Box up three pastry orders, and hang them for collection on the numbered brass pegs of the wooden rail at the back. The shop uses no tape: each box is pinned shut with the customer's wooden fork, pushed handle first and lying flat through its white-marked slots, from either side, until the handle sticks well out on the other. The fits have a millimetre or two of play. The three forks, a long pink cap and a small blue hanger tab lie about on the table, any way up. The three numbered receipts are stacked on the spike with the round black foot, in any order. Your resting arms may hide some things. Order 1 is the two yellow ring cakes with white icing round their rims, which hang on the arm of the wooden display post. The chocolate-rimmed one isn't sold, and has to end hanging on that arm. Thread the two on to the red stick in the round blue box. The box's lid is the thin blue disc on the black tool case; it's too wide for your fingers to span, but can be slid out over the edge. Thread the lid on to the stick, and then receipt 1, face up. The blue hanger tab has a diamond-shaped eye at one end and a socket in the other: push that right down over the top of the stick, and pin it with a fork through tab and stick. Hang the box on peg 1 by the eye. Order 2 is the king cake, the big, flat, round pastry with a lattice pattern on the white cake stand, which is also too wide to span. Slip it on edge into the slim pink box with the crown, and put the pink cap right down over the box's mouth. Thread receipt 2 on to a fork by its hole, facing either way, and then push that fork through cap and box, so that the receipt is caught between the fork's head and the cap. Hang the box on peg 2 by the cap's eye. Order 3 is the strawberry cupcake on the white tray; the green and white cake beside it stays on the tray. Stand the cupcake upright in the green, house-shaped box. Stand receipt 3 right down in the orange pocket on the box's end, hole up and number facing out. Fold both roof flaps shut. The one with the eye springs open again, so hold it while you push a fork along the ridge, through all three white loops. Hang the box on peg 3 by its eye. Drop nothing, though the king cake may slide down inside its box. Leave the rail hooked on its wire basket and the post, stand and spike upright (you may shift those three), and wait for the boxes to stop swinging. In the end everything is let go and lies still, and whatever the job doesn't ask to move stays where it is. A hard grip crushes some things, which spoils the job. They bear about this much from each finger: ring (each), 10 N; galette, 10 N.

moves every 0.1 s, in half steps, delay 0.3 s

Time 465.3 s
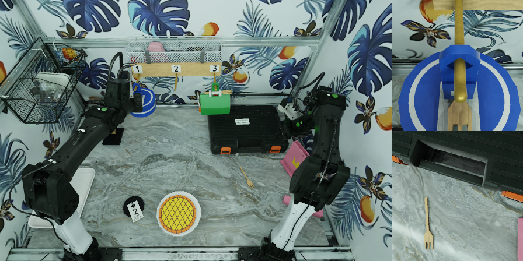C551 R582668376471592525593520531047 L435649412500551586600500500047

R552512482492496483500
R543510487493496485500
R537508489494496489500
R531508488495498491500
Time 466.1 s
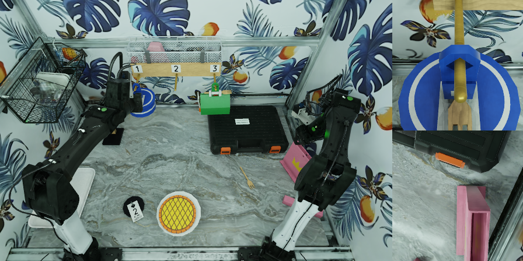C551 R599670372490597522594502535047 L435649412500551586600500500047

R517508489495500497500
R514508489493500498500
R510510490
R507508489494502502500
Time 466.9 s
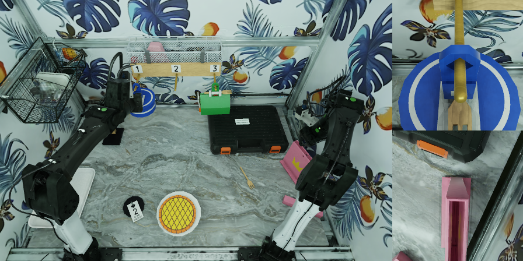C551 R603671372494598521593498536047 L435649412500551586600500500047

R497506492
R497506492495502504500
R497506492
R497504492
R497502492
R498502494
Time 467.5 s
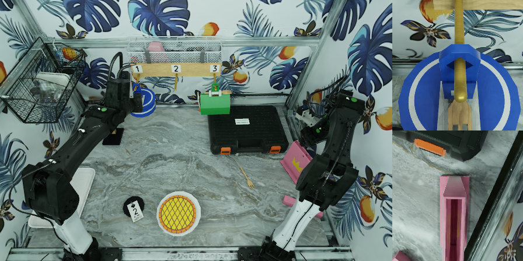C551 R603671372494598521593498536047 L435649412500551586600500500047

hold
hold
hold
hold
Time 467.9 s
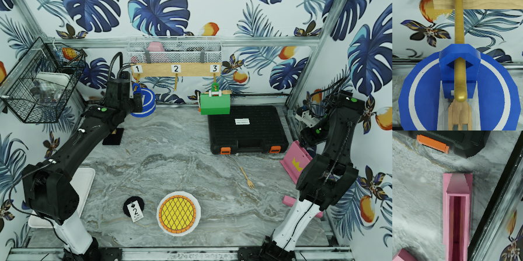C551 R603672371494598519594499535047 L435649412500551586600500500047

R506508513506500498500
R511518527512500496500
R508538527510502497500
R503546523509500498500
R501534517509500498500
R498520517510500497500
R496510514510500497500
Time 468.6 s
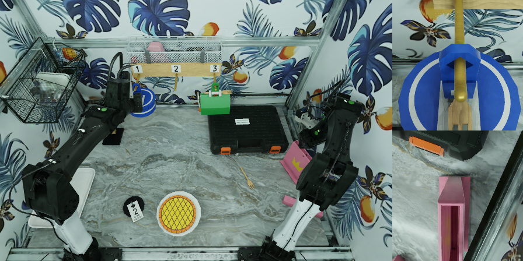C551 R604679372493598518594500534047 L435649412500551586600500500047

R493506511509498498500
R493498508510498497500
R493494508510498497500
R492496506508498497500
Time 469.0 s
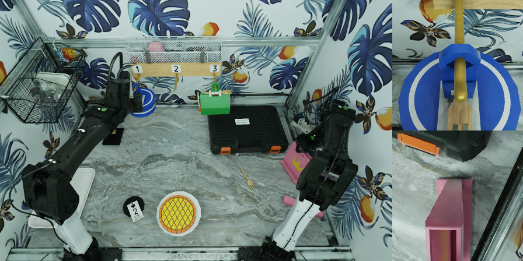C551 R604685372493598518594501534047 L435649412500551586600500500047

R491494507508498497500
R492490506508498497500
R490492503506498498500
R488490501506498498500
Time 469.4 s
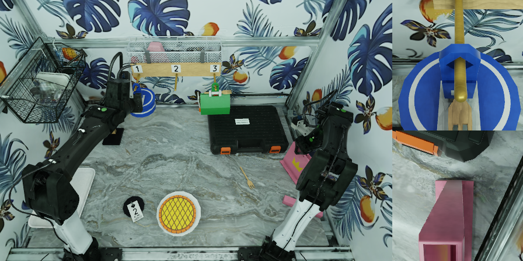C551 R604687373493598518594501534047 L435649412500551586600500500047

R488488501506498498500
R488486501506498498500
R491482505508496497500
R491482505508496497500
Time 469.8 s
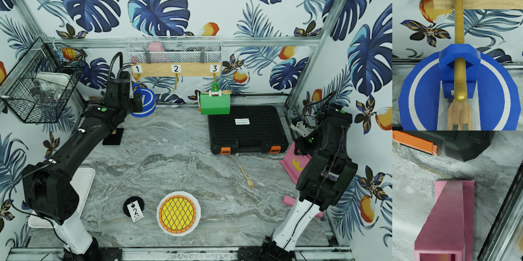C551 R604689372492598517594502533047 L435649412500551586600500500047

R490482503508496497500
R490482503508496497500
R491482505506496498500
R494486505504498499500
R497494505
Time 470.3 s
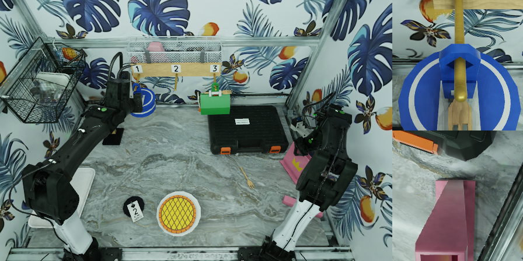C551 R604689372493598518594501533047 L435649412500551586600500500047

hold
hold
hold
R500498503503500500495
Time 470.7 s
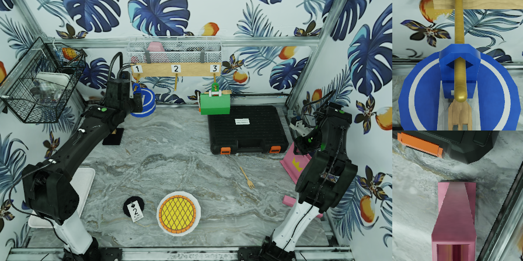C551 R603687372493598519594500534047 L435649412500551586600500500047

R501498502502500499495
R501498502502500499490
R500500500500500500490
R500500500500500500490
R500500500500500500490
R500500500500500500490
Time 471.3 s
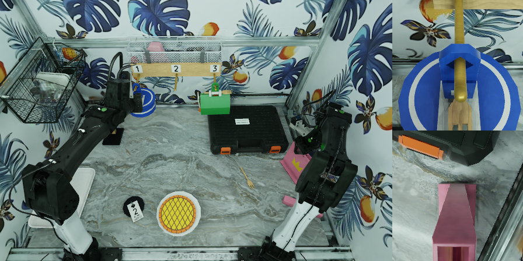C551 R603687373493598520594500534035 L435649412500551586600500500047

R500498500500500500490
R500500500500500500490
R500500500500500500490
R500500500500500500490
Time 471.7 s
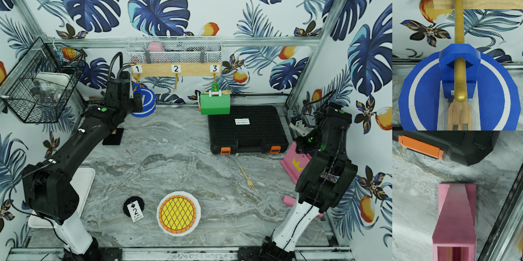C551 R603687373493598520594500534021 L435649412500551586600500500047

R500500500500500500495
R500500500500500500495
R500500500500500500495
R500500500500500500505
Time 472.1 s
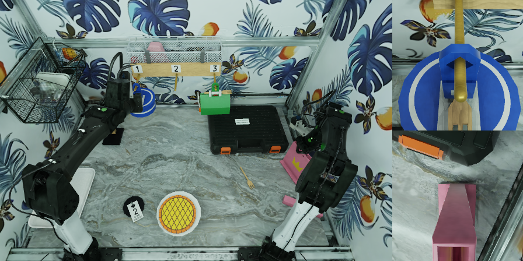C551 R603687373493598520594500534020 L435649412500551586600500500047

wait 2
R499498496494500502500
R497496492489500506500
R480472485491508505500
R467458478491514502500
R442462469491522502500
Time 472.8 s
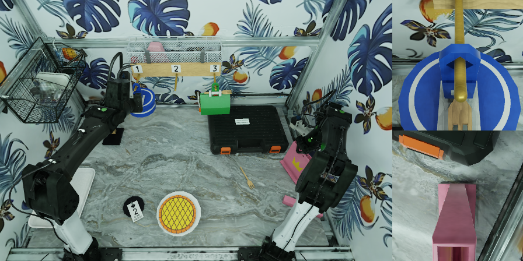C551 R603685372493598520594500534020 L435649412500551586600500500047

R427452466496528498500
R437456468499528496500
R438474460495528497500
R440492456489528499500
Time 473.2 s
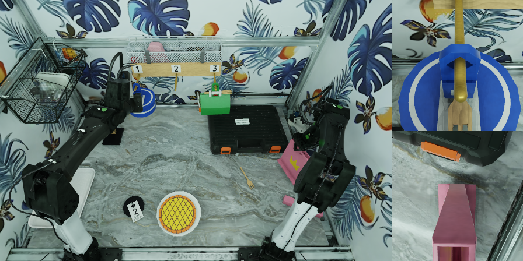C551 R595679372493598519596501529020 L435649412500551586600500500047

R435504450484528500500
R449502458486524498500
R448496460489526499500
R443494461490528497500
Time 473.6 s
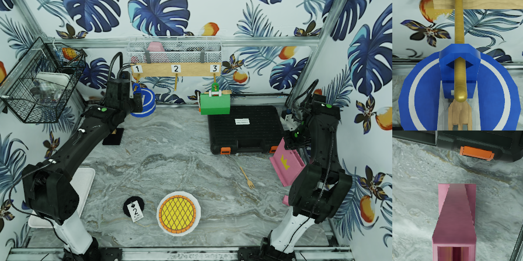C551 R582675367495598519598501520020 L435649412500551586600500500047

R432496456489528496500
R445498462490524497500
R448494473493526495500
R445492479496528495500
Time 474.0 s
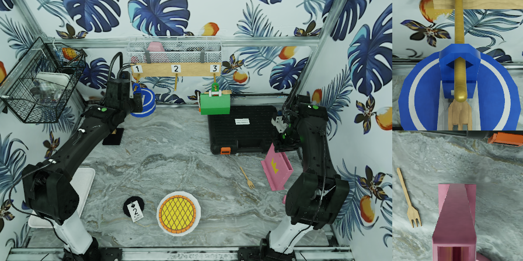C551 R571672363496599517599502512020 L435649412500551586600500500047

R432490485499528496500
R453494486499524496500
R458504495496526495500
R454514503495526494500
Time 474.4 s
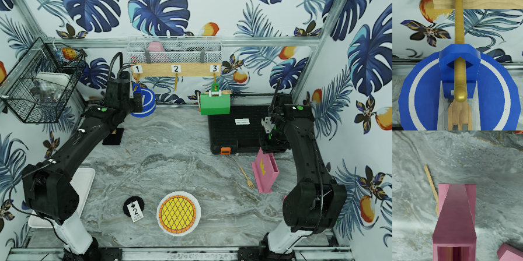C551 R558670360498598517600502505020 L435649412500551586600500500047

R439520513495526494500
R450520514496520495500
R453520524498522494500
R451514531502524493500
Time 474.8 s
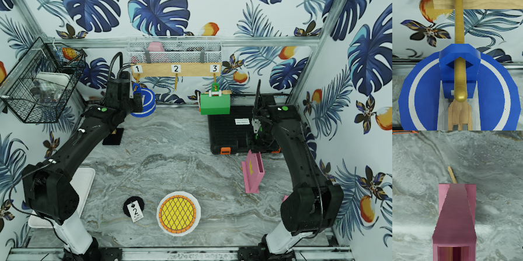C551 R547670359498598517600502497020 L435649412500551586600500500047

R436514538504524492500
R446512532502520493500
R449516532502522493500
R449518532501524492500
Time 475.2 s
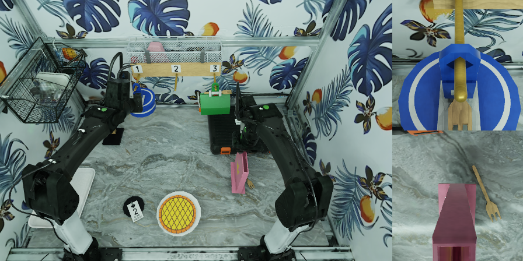C551 R536671362499599516600502491020 L435649412500551586600500500047

R435520534501522489500
R451520526500518490500
R455520523500520490500
R455516523503520490500
